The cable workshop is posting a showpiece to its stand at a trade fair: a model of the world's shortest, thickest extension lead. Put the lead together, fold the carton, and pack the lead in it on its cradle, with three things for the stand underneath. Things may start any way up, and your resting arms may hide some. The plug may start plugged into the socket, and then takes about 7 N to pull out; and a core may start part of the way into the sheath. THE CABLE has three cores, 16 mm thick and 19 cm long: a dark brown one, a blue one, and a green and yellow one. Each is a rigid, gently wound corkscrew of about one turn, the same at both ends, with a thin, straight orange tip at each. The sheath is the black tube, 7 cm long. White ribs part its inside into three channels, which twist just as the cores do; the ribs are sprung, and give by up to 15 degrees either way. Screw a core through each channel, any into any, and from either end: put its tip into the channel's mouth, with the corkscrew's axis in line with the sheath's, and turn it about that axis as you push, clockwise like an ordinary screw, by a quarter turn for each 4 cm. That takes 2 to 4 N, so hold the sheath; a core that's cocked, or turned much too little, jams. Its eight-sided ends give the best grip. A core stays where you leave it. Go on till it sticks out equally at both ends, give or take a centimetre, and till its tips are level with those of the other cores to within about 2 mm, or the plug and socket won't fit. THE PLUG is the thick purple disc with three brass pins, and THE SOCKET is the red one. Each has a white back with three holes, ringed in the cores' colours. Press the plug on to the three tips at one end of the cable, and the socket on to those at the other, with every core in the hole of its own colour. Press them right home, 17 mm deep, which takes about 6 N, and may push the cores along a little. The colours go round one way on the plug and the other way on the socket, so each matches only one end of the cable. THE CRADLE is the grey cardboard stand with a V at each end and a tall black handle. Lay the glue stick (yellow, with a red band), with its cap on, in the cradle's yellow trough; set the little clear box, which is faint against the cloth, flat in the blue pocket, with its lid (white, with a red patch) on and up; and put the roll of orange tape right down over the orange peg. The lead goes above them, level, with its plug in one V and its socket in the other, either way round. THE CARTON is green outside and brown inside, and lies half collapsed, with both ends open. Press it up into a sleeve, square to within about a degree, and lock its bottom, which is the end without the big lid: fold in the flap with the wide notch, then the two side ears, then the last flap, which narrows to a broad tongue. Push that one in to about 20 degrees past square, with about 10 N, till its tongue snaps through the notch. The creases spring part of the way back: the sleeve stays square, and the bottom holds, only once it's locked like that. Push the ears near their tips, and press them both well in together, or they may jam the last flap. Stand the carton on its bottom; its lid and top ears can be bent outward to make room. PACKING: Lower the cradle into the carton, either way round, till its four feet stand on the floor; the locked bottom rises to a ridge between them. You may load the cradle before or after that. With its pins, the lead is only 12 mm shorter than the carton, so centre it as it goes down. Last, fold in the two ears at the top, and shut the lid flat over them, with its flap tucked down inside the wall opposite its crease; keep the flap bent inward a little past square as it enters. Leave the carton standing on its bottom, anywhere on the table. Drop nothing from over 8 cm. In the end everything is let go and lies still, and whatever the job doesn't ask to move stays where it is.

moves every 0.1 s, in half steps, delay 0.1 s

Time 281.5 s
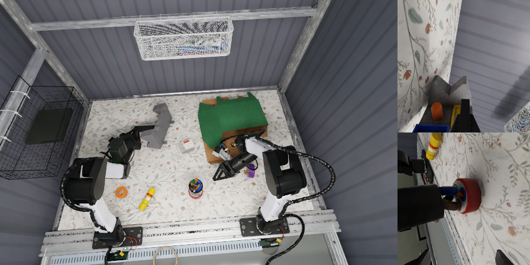C560 R515724321424551460539586534061 L421718387514523596480405526008

L506364502517496515493
L510348501523494525493
L506358508529494524493
L508360508534492530493
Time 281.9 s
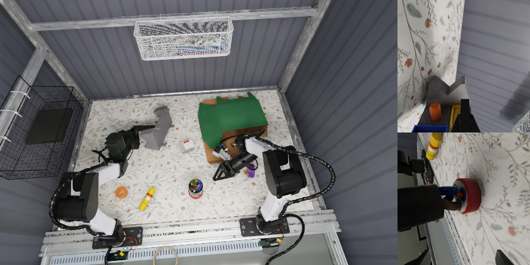C560 R515724321424551460539586534061 L424711383514533593490407534008

L504368508536490538493
L506362504538488548493
L506360500537488554493
L502364500537486556493
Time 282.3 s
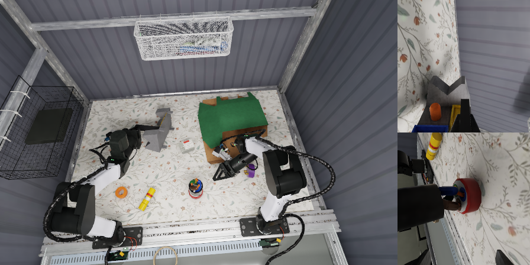C560 R515724321424551460539586534061 L428706381509534593510406534008

L498368500535484556493
L496372498533484556493
L494374496533482556493
L492376494531480556493
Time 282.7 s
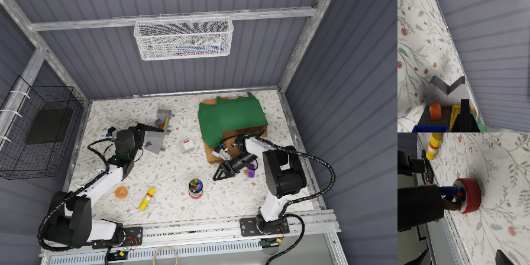C560 R515724321424551460539586534061 L432699378502534594536412531008

L492378494531480556493
L494384492531480556493
L495390490533480554493
L499408488531480554493
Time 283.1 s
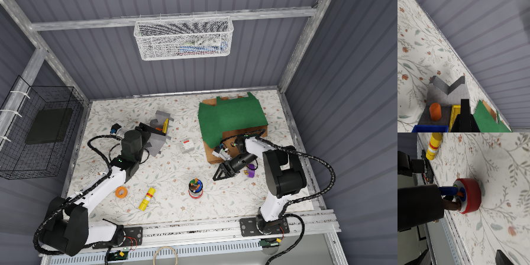C560 R515724321424551460539586534061 L436695374494532595560426529008

L499426486529480554493
L501444486527478553493
L501460484527478553493
L505466484527478551493
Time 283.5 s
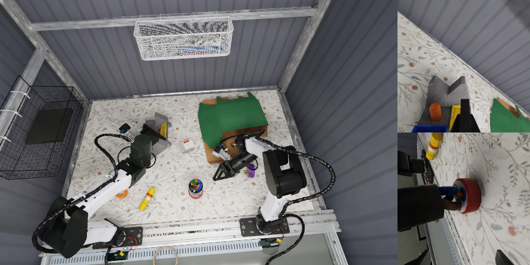C560 R515724321424551460539586534061 L441694371486526595580446526008

L503468482525478551493
L501468480523478551493
L497468478521476549493
L501466478524476547493
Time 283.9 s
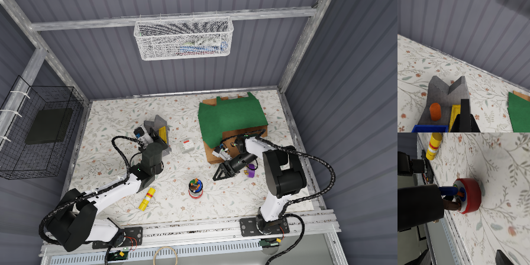C560 R515724321424551460539586534061 L447697367480519596593473525008

L505462476524478543493
L507458476528480540493
L507452476530480532493
L499438486533482514493
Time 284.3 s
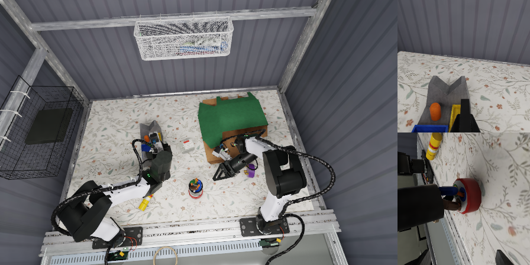C560 R515724321424551460539586534061 L451704363474514596597507525008

L490440491534482496493
L482446495533484484493
L482456497531486480493
L486462497529488477493
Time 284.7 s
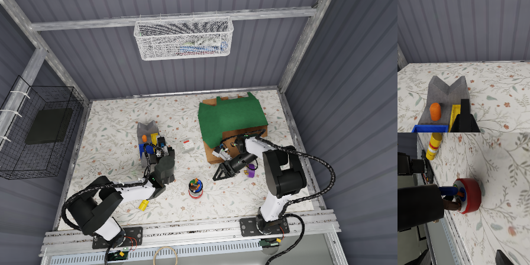C560 R515724321424551460539586534061 L452705362472509596595516526008

L488454497529488475493
L488456497527488475493
L486460497527488475493
L486462497525490475493
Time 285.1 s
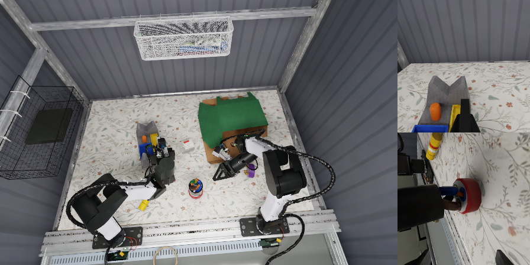C560 R515724321424551460539586534061 L451705362471507595595515528008

L486460497525490475493
L488458497523492477493
L490454499523492477493
L492450502523494475493
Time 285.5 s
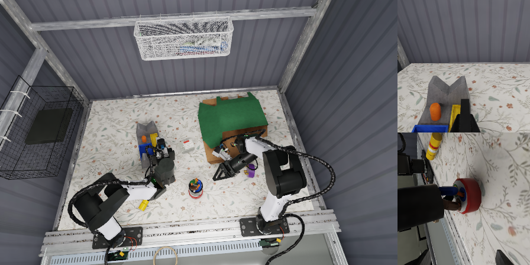C560 R515724321424551460539586534061 L451706362470506595595514528008

L492450502523494475493
L494450502523494475493
L494450502523494477493
L494450502523494477493
L494450502523494475493
L494450502523494475493
L494450502523494475493
L494450502523494477493
L494450502523494477493
L494450502523494477493
L494450502523494477493
L494450502523494477493
L494452502523494477493
L494454500523494477493
L494454500523494477493
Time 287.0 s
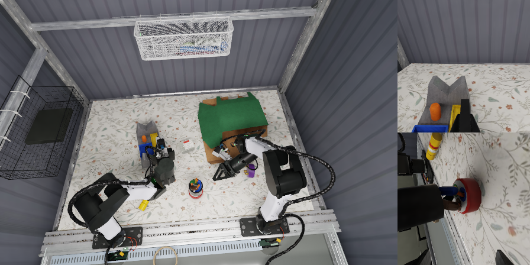C560 R515724321424551460539586534061 L451705362470506595595513529008

L494456500521494479493
L496458502521494479493
L496458502519496481493
L496458502519496481493
L496458502519496481493
L496458502519496481493
L496458502519496481493
L496460502519496481493
L496460502519496481493
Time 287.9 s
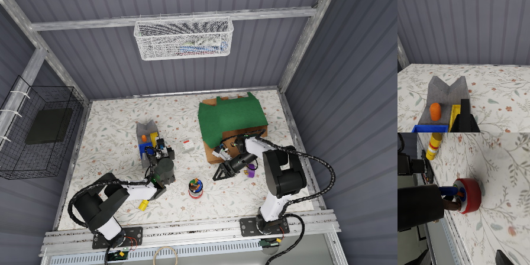C560 R515724321424551460539586534061 L451704362470505595595511529008

L496462502517496483493
L498466500517496483493
L498468502515496485493
L498468502515498485493
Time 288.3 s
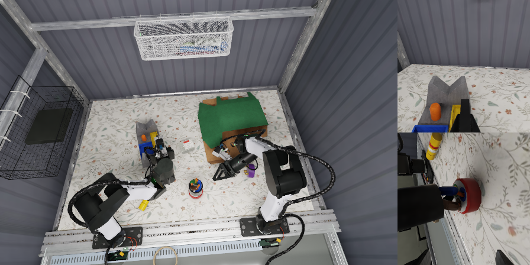C560 R515724321424551460539586534061 L451703362469503595595509531008

L500470502515498485493
L500470502515498485493
L500470502515498485493
L500470502513498487493
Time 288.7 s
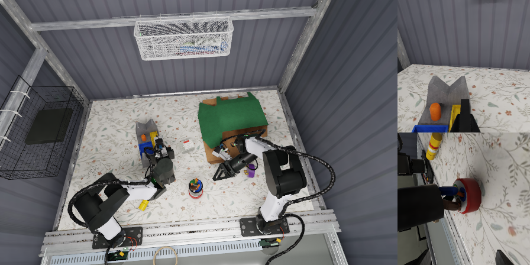C560 R515724321424551460539586534061 L450703362469503595595508531008

L500472502513498487493
L500474502513500489493
L500474502513500489493
L502474502511500489493
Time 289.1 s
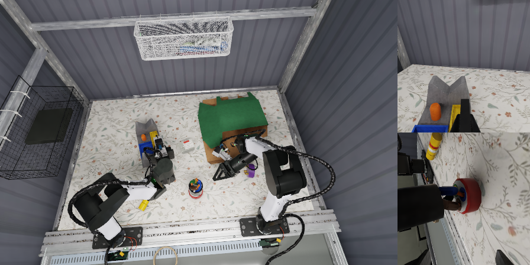C560 R515724321424551460539586534061 L450702362469502595595507531008

L500478502511500491493
L500478502509500490493
L500478502509500490493
L500480502509500490493
L500492500510500493493
L498504500510500493493
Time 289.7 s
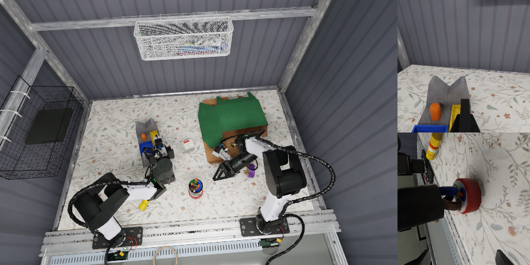C560 R515724321424551460539586534061 L450702362469502595595506531008

L496518498512500493493
L492532496510500497493
L490534493512500497493
L490524495512500495493
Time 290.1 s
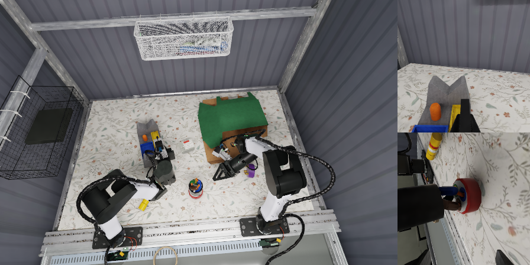C560 R515724321424551460539586534061 L450708362469500595595505531008

L492510496512500493493
L492512496508500496493
L492516496
L492518496
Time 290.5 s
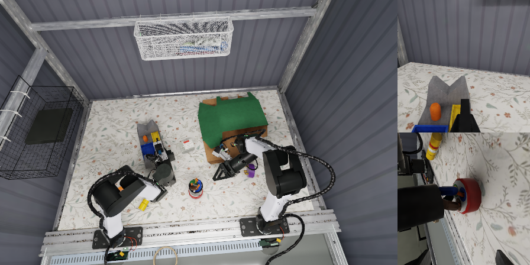C560 R515724321424551460539586534061 L450709362468496595595501532008

L492520496
L492524496
L494524496
L494524496
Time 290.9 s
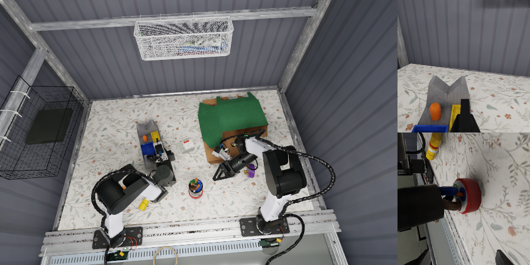C560 R515724321424551460539586534061 L450709362468495594595501532008

L494518498
L496514498500500496493
L496516498
L496516498
L496516498
L496516498
L496516498
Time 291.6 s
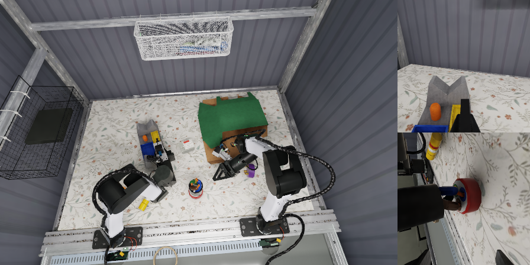C560 R515724321424551460539586534061 L450709362467494594594501533008

L496516498
L498516498
L498516498
L498516500
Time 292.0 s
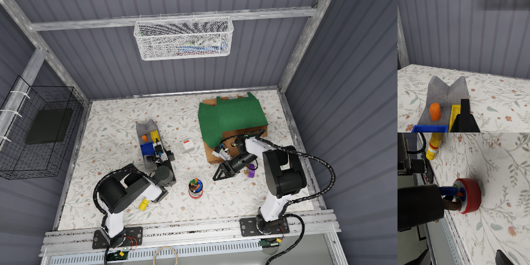C560 R515724321424551460539586534061 L449709362467493594594500533008

L498516500
L498516500
L498516500
L498516500
L498516500
L498516500
L498516500
L498516500
L498516498
L498516498
L498516500
L498516500
L498516500
L498516500
L498520500494502498493
L498524498494502498493
L498526498492502498493
L498530498490502497493
L498530498490502497493
L496528498492500496493
L496526498492500496493
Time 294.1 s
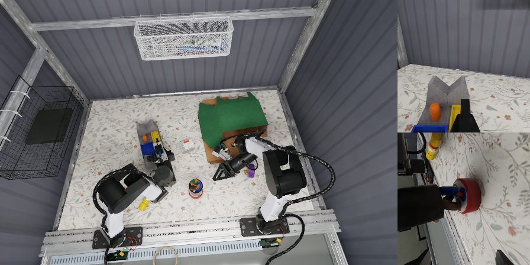C560 R515724321424551460539586534061 L450709362468494594595500532008

L496526498492500496493
L496526498492500496493
L496526498492500496493
L496526496492500496493
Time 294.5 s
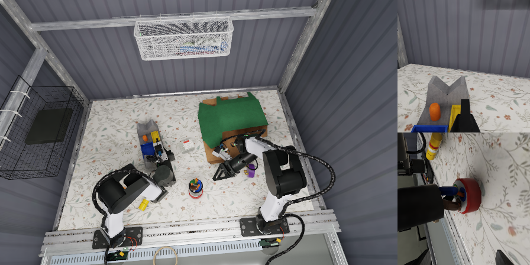C560 R515724321424551460539586534061 L450709362468494594595500532008

L496526496494500496493
L496526496494500498493
L496526496494500498493
L496526496494500498493
L496526496494500496493
L496526496494500496493
L496526496494500498537
L496526496494500498537
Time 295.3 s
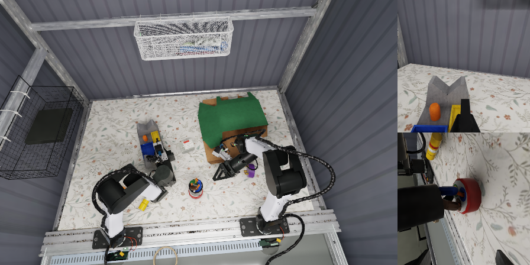C560 R515724321424551460539586534061 L450710362468495595595498532018

L496522496494500502526
hold
L500492500
L500492500
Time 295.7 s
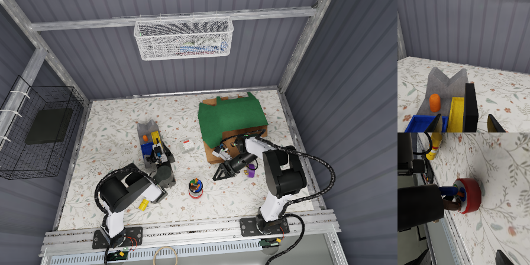C560 R515724321424551460539586534061 L449713362468498595595497532043

L500492500498500506500
L500492500498498506500
L500492500498498506500
L500490500498500506500
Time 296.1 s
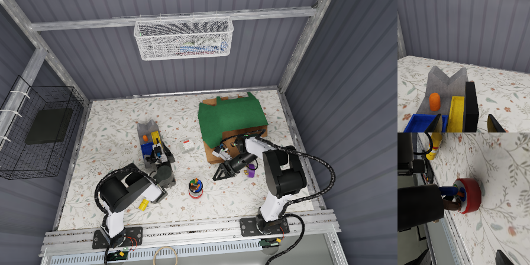C560 R515724321424551460539586534061 L449714362468498595595497532043

L500488500
L500486500
L500484500
L500484500
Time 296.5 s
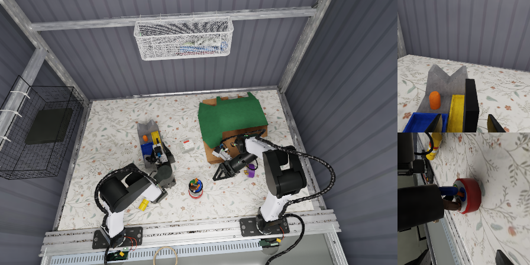C560 R515724321424551460539586534061 L449715362468499595595497532043

L500482500
L500482500
L500482500
L500482500
L500482500
L500460498502500504536
L500438496502498502536
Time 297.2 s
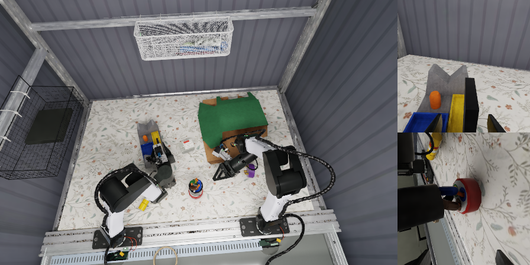C560 R515724321424551460539586534061 L449714362468499595595499532060

L502412496504498500519
L504404496504498500500
L504408496500498502500
L504410498
